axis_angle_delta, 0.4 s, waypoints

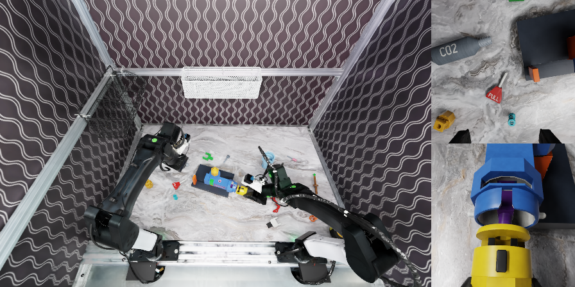R 231 -93 101, 22 71 -67, 95 -30 -1, 38. L 307 215 227, 33 -8 -94, -44 -89 -8, 54. Camera -104 45 890, 62 1 -79, 1 -100 0

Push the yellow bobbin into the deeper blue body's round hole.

right position: 0.4 0.3 0.5; rotation: 0.51 -0.84 -0.19 1.2; gripper: 0.0
left position: 0.0 0.0 0.0; rotation: -0.68 -0.71 0.19 0.1; gripper: 5.4
